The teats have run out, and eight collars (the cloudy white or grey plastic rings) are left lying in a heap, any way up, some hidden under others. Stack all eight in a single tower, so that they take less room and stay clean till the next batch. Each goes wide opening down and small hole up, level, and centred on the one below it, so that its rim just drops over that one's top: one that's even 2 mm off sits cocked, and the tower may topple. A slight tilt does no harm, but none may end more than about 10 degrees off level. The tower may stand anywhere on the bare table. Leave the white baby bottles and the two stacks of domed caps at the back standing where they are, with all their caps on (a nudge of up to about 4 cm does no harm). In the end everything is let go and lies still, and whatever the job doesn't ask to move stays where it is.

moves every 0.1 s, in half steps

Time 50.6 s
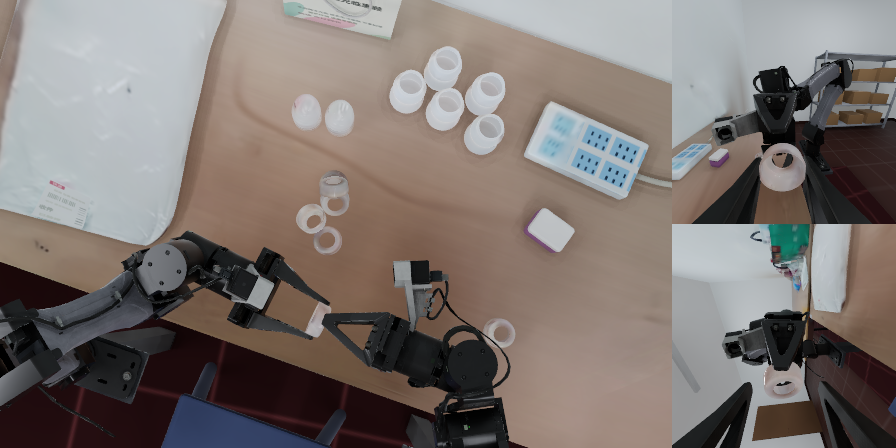C585 R499791244407507537504600491071 L497789242589485456455498411044

R491480504514504511500 L500484502493492487490
R493484503516504507500 L501488504496494489490
R490486502513502506500 L501494506497494493490
R490490500513502504500 L501496506497496493490
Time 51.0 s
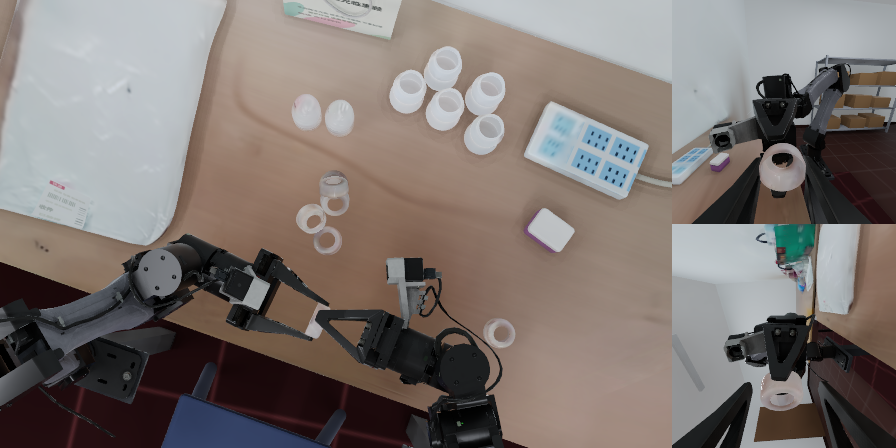C585 R497790245408504538501600492071 L497788242589482457456499410044

R492490500513502504500 L503500506497496494490
R496490501513502504500 L503500504497496494490
R498490498513502504500 L501500504497496496490
R500490498513500502500 L500496500
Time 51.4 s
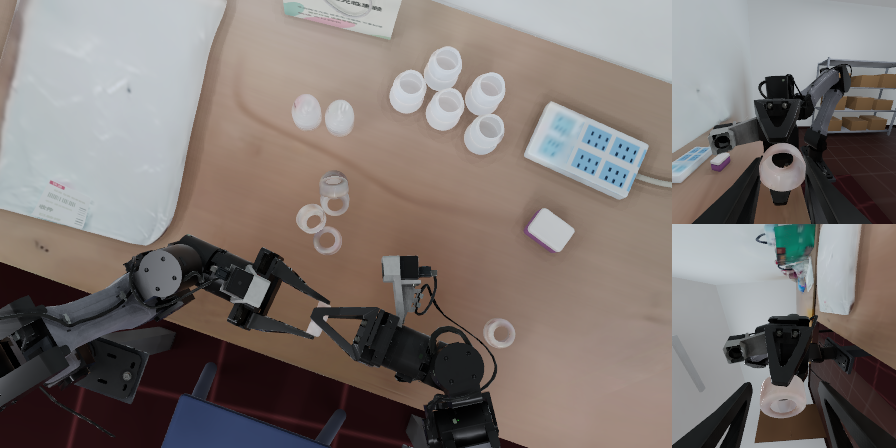C585 R496791246408504539501600492071 L497788243589481459458498409044

R501490496513500502500 L500494500
R503490495513500502500
R503488495513500502500
R503488495513500502500
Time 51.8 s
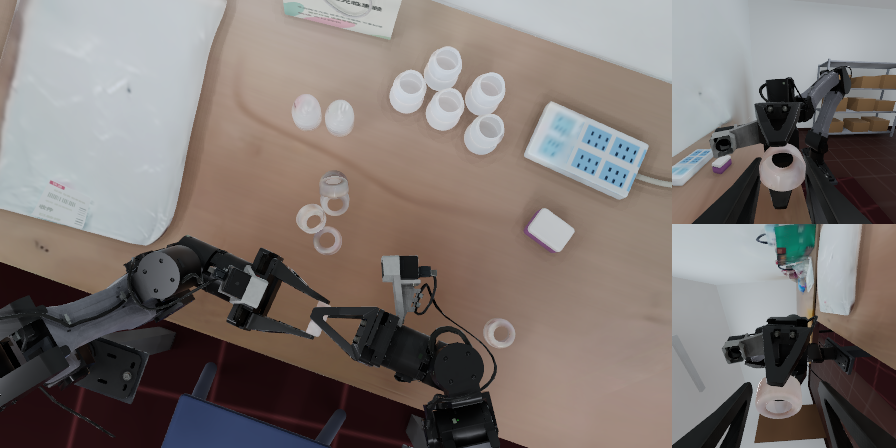C585 R496791246408504539501600492071 L497787243589479459458499409044

R503490495513500502500
R503492493511500502500
R501496496508500500500
R501496496
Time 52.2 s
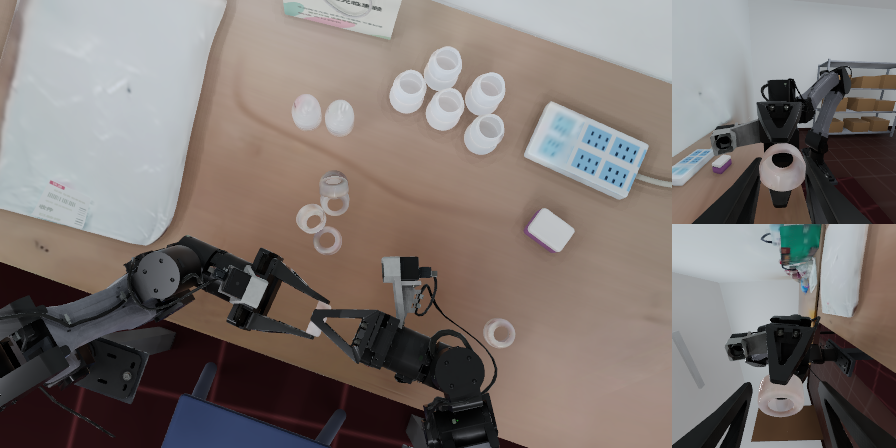C585 R496790246408501539500600496071 L497787243589479459458499409044

R502494498
R502496498
hold
hold
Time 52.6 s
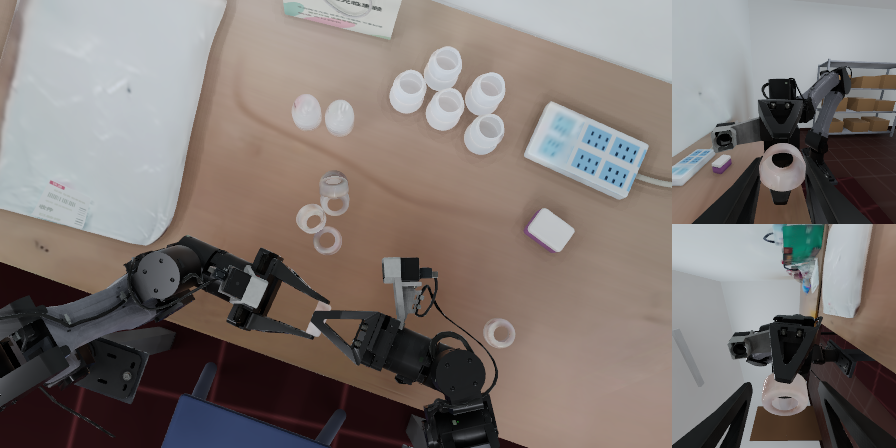C585 R496789245408501539500600498071 L497787243589479459458499409044

hold
hold
R500502500498500500461
R500502500498500500461
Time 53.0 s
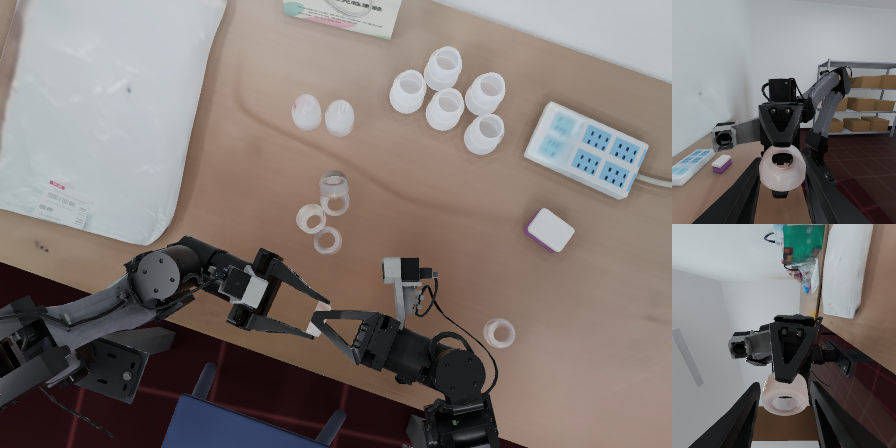C585 R496789245408501539500600499049 L497787243589479459458499409044

R500502500498500500479
R500502500498500500490
R500502500498500500490
R500502500498500500490
L500502500500500500527
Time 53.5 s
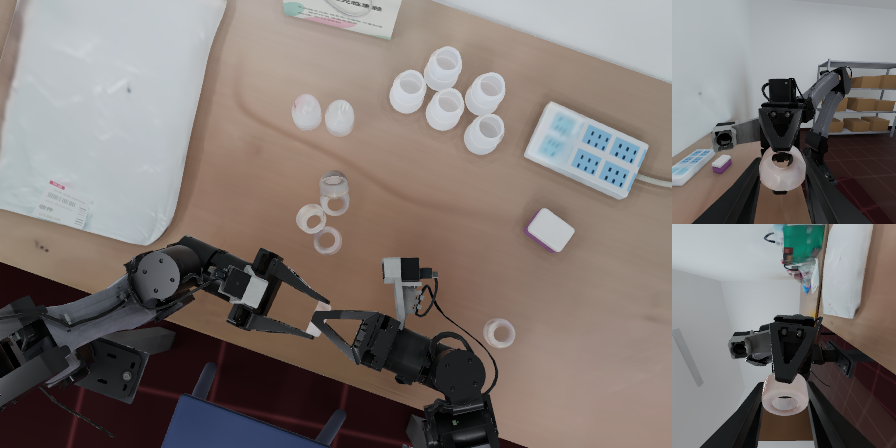C585 R496789245408501539500600499044 L497787243589479459458499409048

L500502500500500500527
R504502497 L496502503500500500518
R509500496 L493500503
R525504491497498493490 L483500507
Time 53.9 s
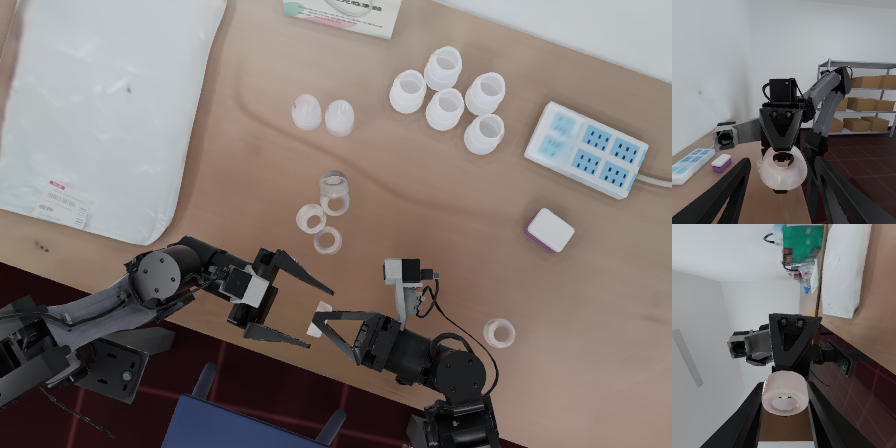C585 R497789245408501540500600499044 L497788243589480460458498409069

R539510488495498485490 L477500509
R554524483490492469490 L468504514501502506500
R559532478486488458490 L465502519502502512500
R563538478482484450490 L464510525505502524500
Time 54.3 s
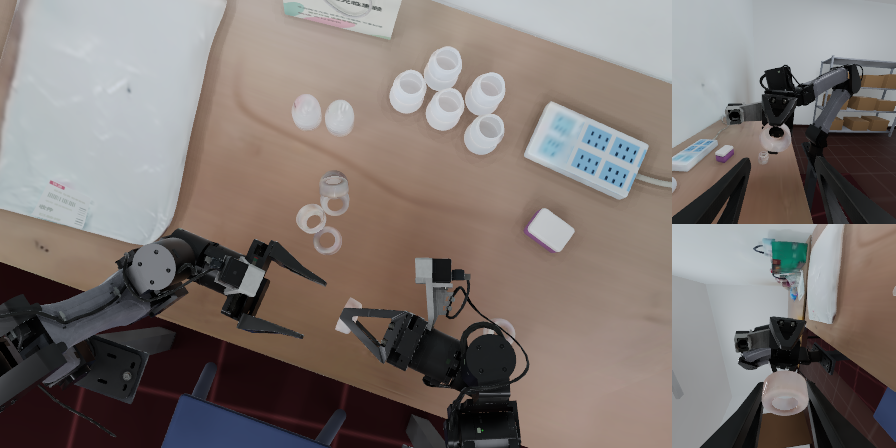C585 R507791246411514543515599498044 L494790247591484461460494409069

R559556466478480447490 L465518527505502536500
R559578460469478447490 L476534531504502544500
R567586456467478445490 L486542535503504548500
R572582453469478445490 L493550536504504550485
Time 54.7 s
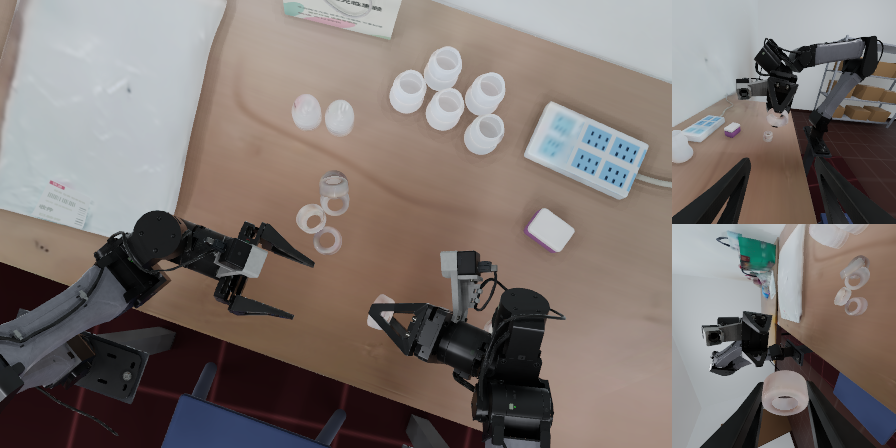C585 R518799247417540538540591491044 L492795253593504463464486408066

R574576451471480445490 L489558537502504551485
R547554450476480462490 L486542521503506536491
R548548454479482463490 L486546521501508536500
R556546461478484461490 L487554525499506539500
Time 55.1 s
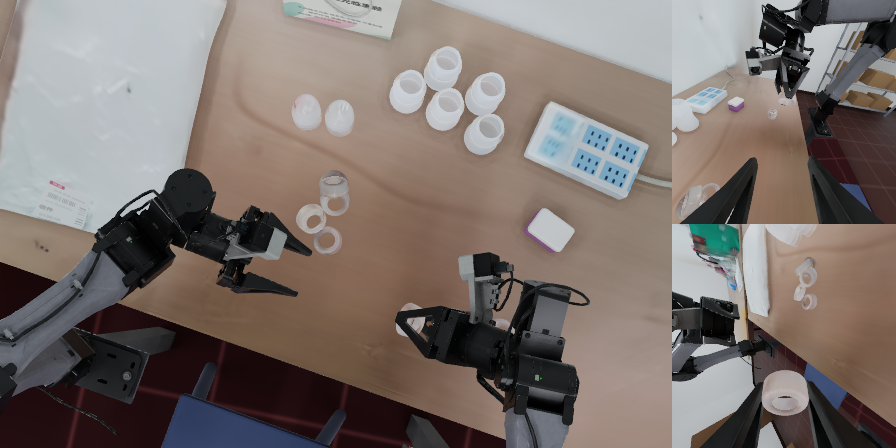C585 R527808244426561530560579488044 L492802258590524463468479408055

R550536472482488469490 L488540525502506530500
R554538473479488465490 L488540531502504532500
R560542472478488461490 L488544535503502536500
R550532476480492469490 L490532534503502528500
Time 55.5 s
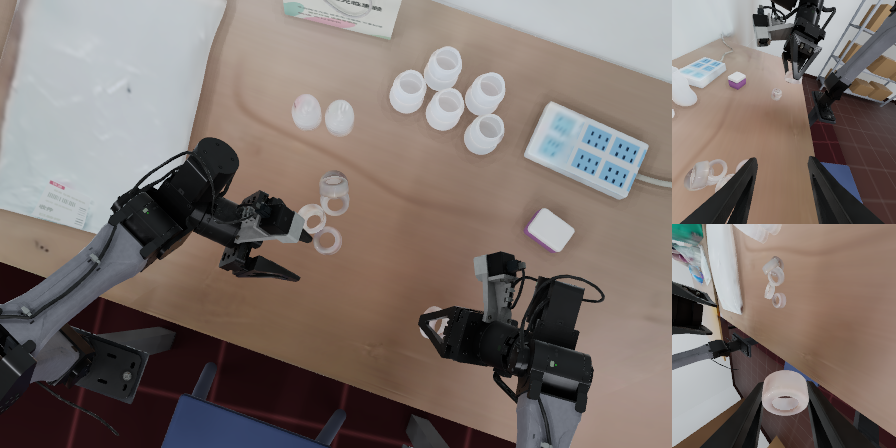C585 R536815243439575524575565486044 L492810264583540462472472408055

R559538476477492466490 L486538535504502532500
R564540475476490462490 L485542540503502536500
R553532478478492470490 L492528534503502528500
R557536477477492466490 L489534537504502532500
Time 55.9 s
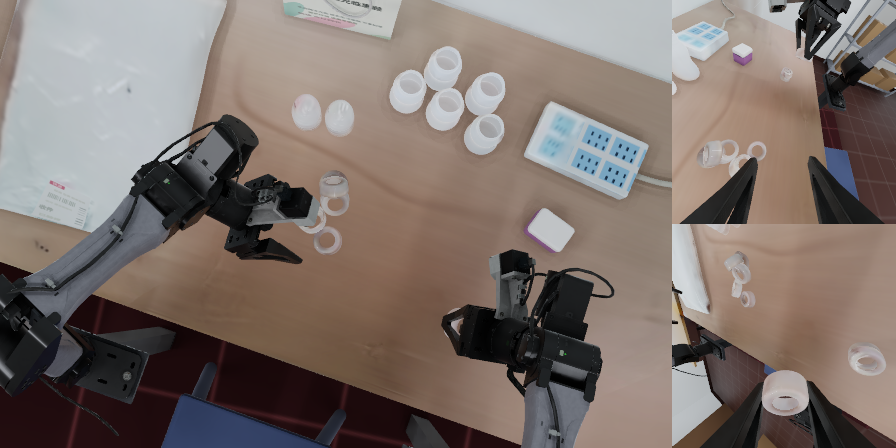C585 R544821242452585519585551485044 L491817269576554463477469408055

R561542476476492462490 L487538537503500536500
R549534478478494470490 L490526534501500526500
R553542481479494465490 L488534535500500531500
R560550484480492461490 L486540533499500537500
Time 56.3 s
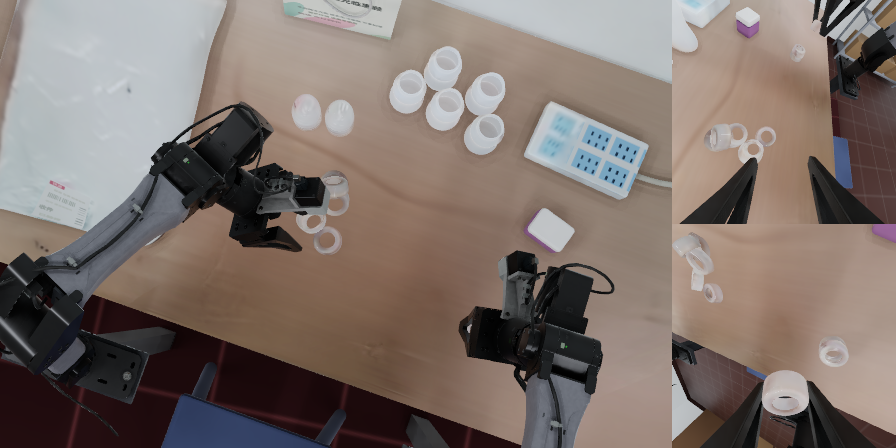C585 R553826240469594512593533485044 L491824274564568464483466407055

R548544487482494469490 L494526530501500528500
R546552483479494467490 L493532526500500531500
R541552482479494467490 L491532518500500531500
R537552479477494468490 L496530523499500529500
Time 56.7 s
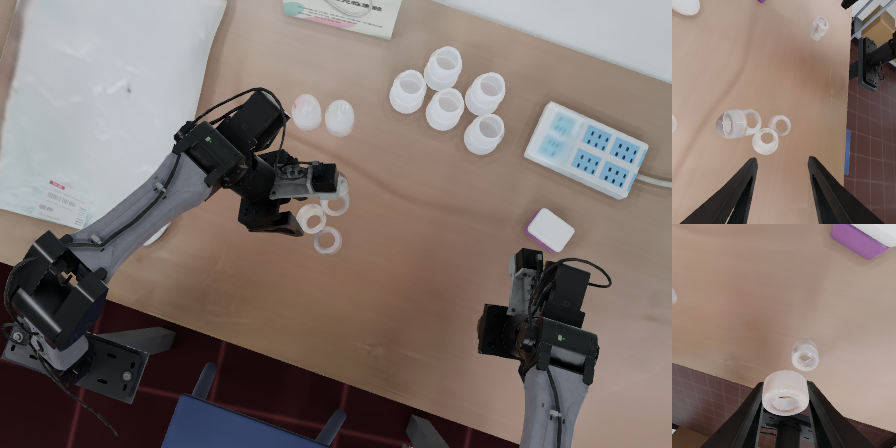C585 R560833240485599508598516485044 L490831280553578466490465407055

R529546480481494473490 L497532515497500529500
R523538483481496477490 L496526509497500527500
R517530484484498483490 L497520507496500523500
R513526483485498487490 L497514505496500521500
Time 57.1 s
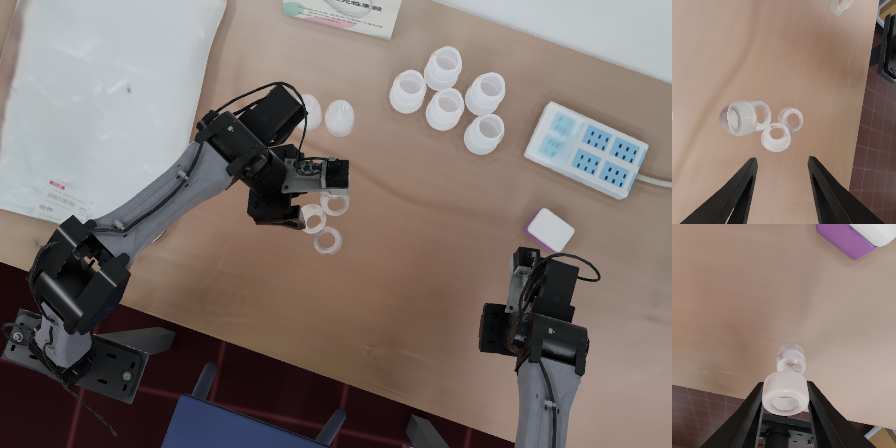C585 R563836240495600505599506487044 L490836282543584466494466406055

R509524482484498489490 L496512503496498519500
R504520481484500493490 L496506501494498513500
R500520482485500497490 L498506498494498513500
R500520480485500499490 L498506500492498514500
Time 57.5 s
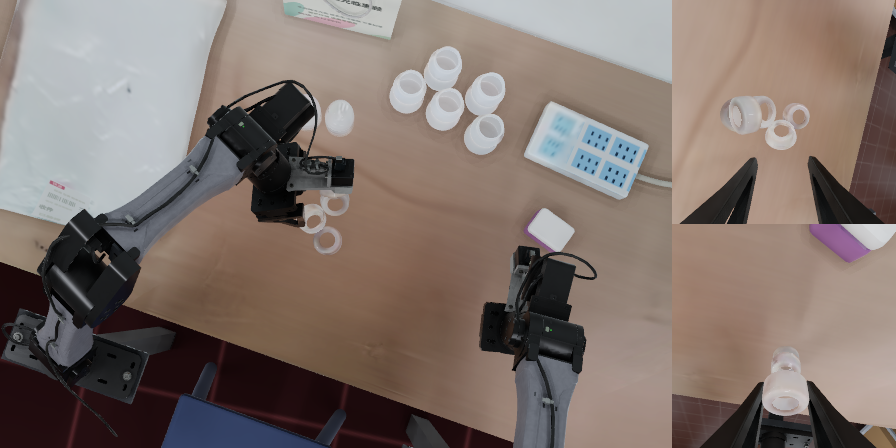C585 R564838240499600505599502488044 L490838283536587467496466406055

R498520478485500499490 L500508502493496516500
R498518478485500499490 L500506498492496514500
R496516478484500501490 L497500494494496509500
R496514480484500501490 L497496493493498505500
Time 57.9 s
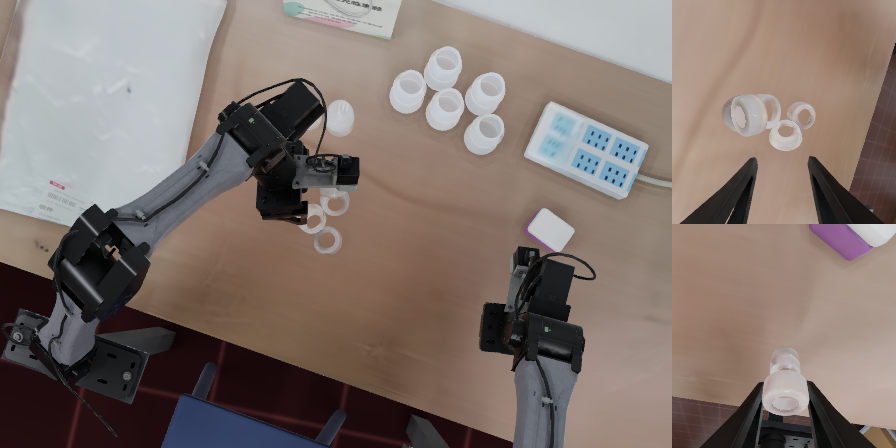C585 R565839240499600504599501488044 L490840284531589467499466406055

R496512480486500501490 L499494494494498503500
R497508484488500500490 L501492494494498501500
R497502486492502500490 L501492494494498501500
R497500486492502502490 L501494496
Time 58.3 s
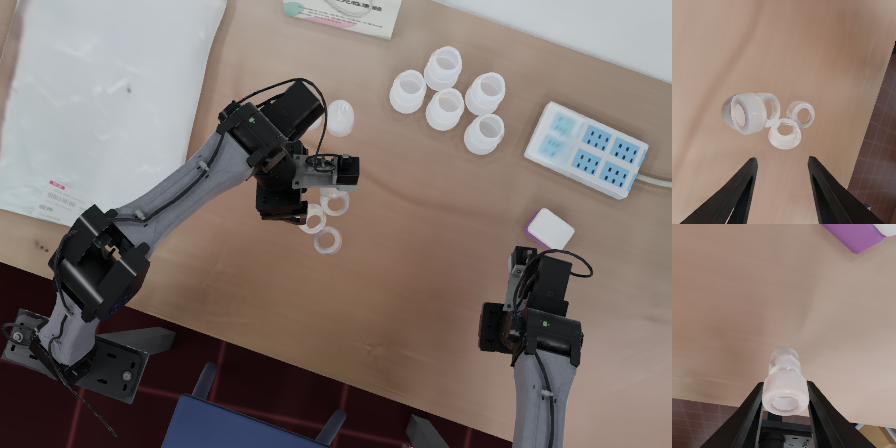C585 R565840240500600501599500488044 L490839284530589467499465406055

R497500486494502501490 L501496496
R498498490 L501500494
R499498494 L501500496
L503498495
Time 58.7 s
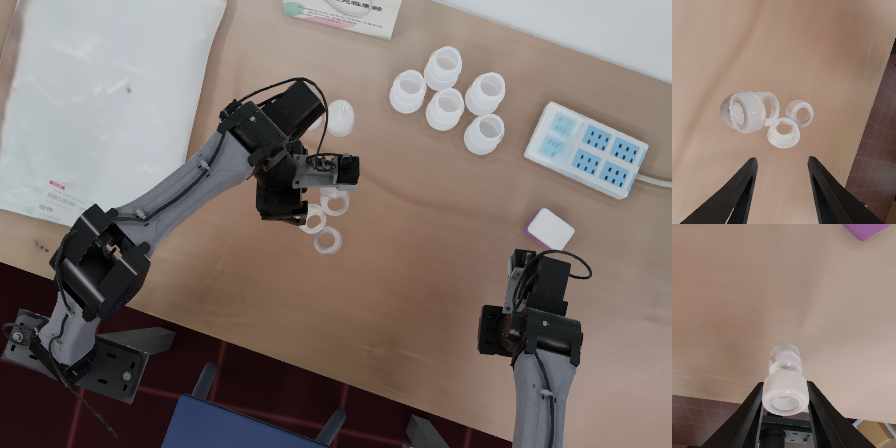C585 R564841238499600499599500488044 L490839284530589466500464407055

L504498497
L504498497
hold
hold
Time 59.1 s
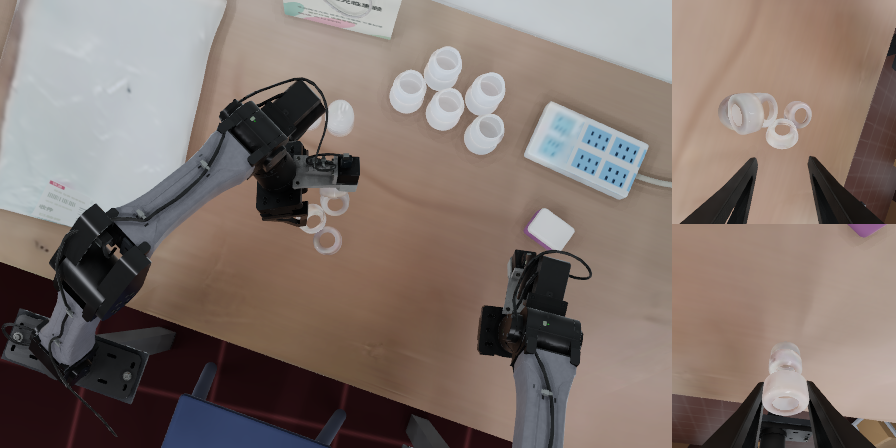C585 R564841238499600498599500488044 L490839284530589465500463407055

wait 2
R500504502 L504510497
R500510502 L507520495
R500516500 L511530492500502498500
R500522500 L514540489
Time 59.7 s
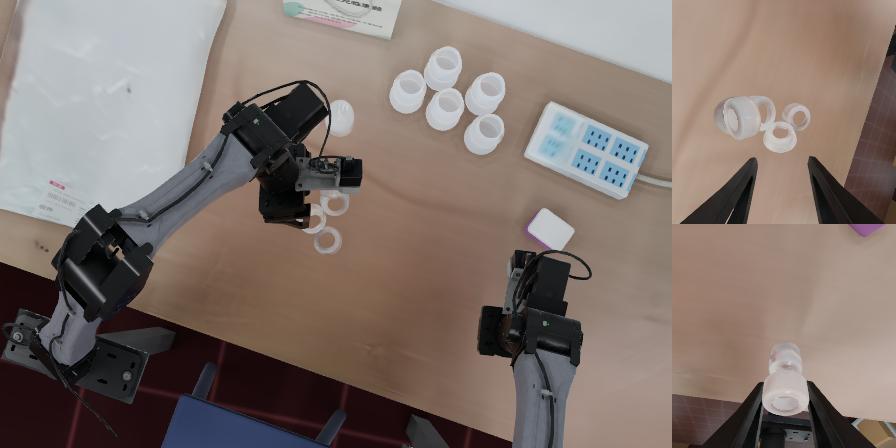C585 R564841238499600498599500488044 L491840282530588464499463407055

R500522500 L509536492
R501522504 L509534496
R502520508 L510530498
R503522507 L510530498499500496500
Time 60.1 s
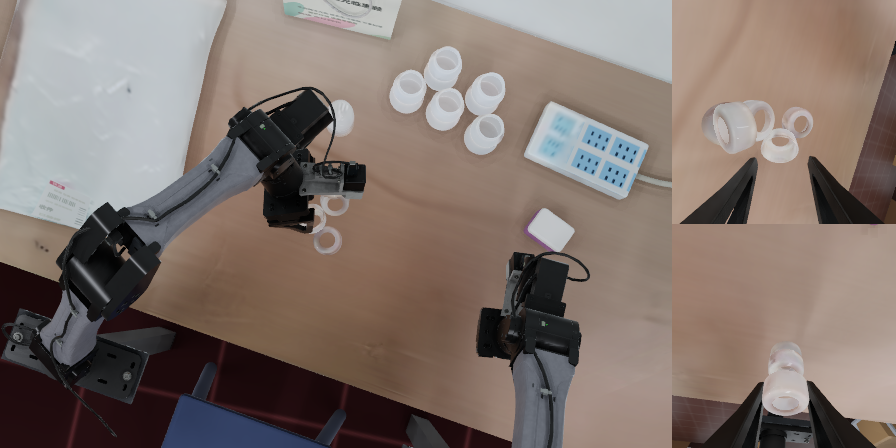C585 R564842237499600497599501488044 L492844281530588464499462407055

R503518506 L506528497
R503518506 L506526497
R503516506 L506526497
R503516506 L505526495
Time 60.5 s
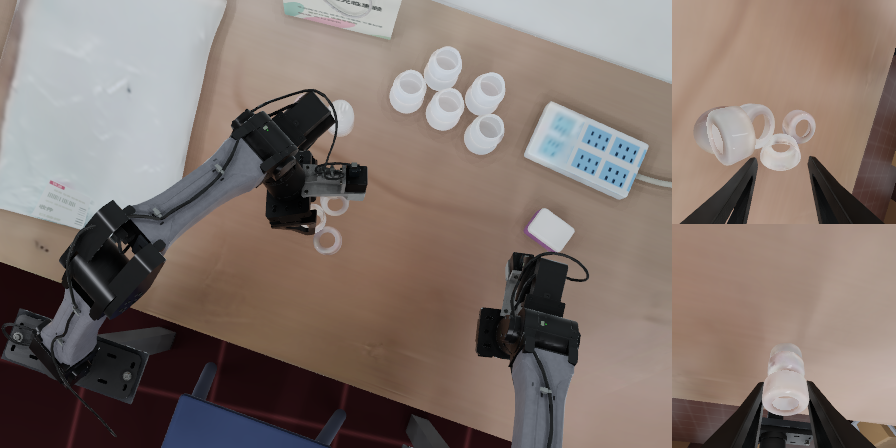C585 R564843237499600497599501488044 L493846281531587463499461408055

R503514506 L505526495
R503514506 L503524495
R503514506 L504520499
R503514506 L502518500
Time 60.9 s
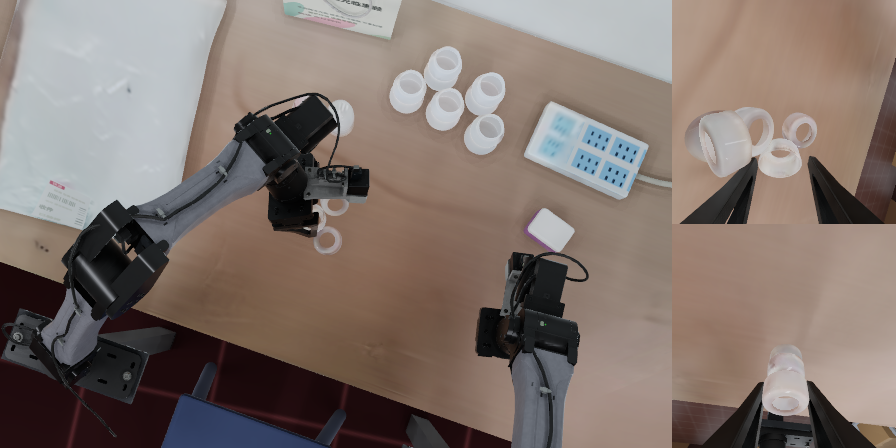C585 R564844237499600498599501488044 L494847280531587463498461408055

R501510506 L500516500
R501504506 L500514498
R501502504 L500514498
L500514498
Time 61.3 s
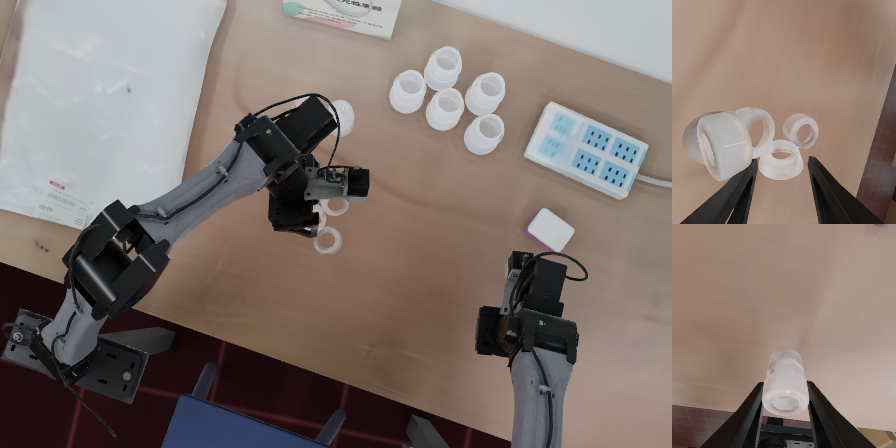C585 R564845238500600499599500488044 L494848280531587463499461408055

L500510500
L500506502
hold
hold
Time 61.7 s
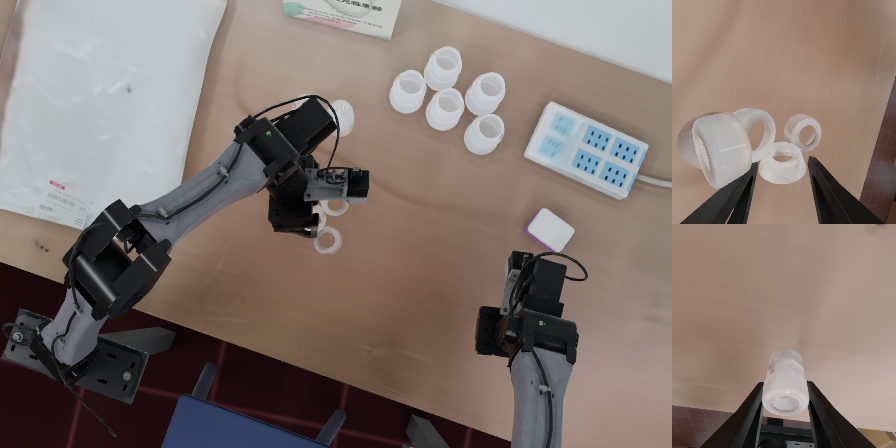C585 R564845238500600499599500488044 L494849280531587463498462408055

hold
hold
R500498500500500498517 L498500500500500500478
R500498500500500498517 L500500500500500500478
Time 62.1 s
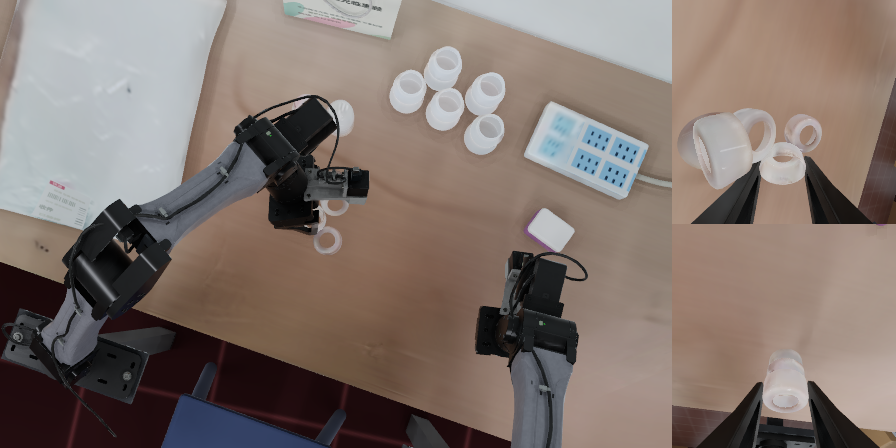C585 R564845238500600499599500488053 L494849280532587463498462408045

R500498500500500498512 L498500500500500500489
L498500500500500500490
L500500500500500500490
L500500500500500500490
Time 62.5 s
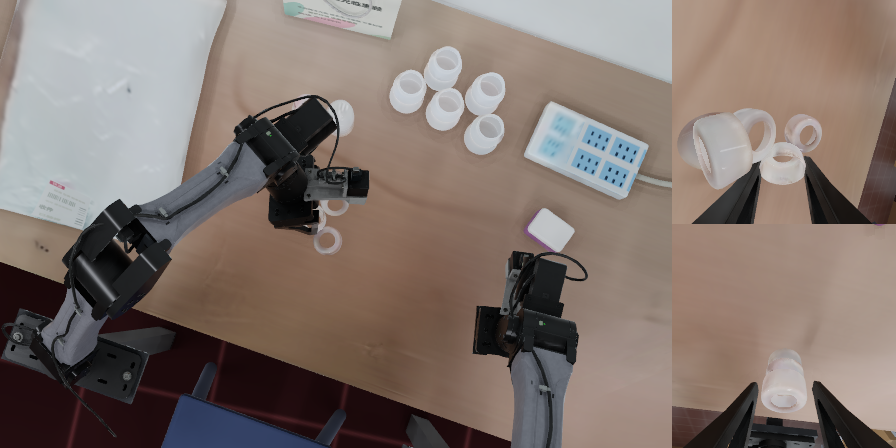C585 R564845238500600499599500488059 L494849280532587463498462408044

R500488500 L496490501
R500480500 L493482503
R492454500502502508500 L486458503501500494490
R484428501503502518500 L482436500502502487490
R468404504510504533500 L478408490501502475490
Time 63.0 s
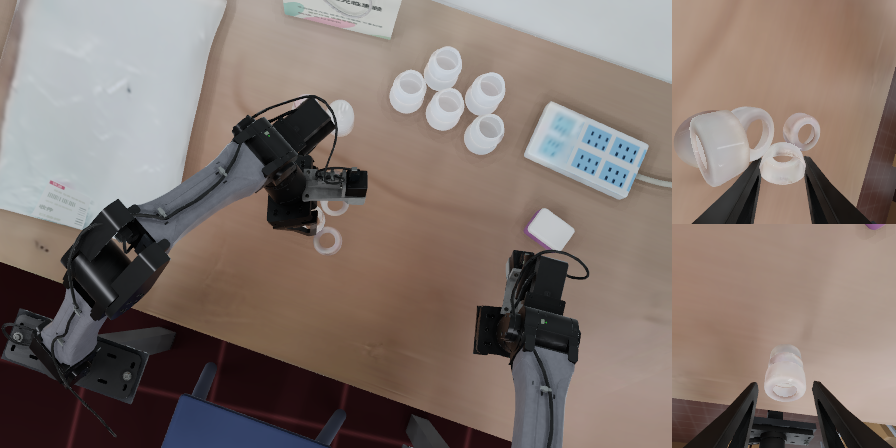C585 R564841238498600499599502487059 L493848279533587462498460408044

R452392503515506546500 L479382484505504462490
R436400494515508554500 L489374476507504454490
R421412493514504560500 L504382471508506447490
R409420493515504564500 L516396466510508445490
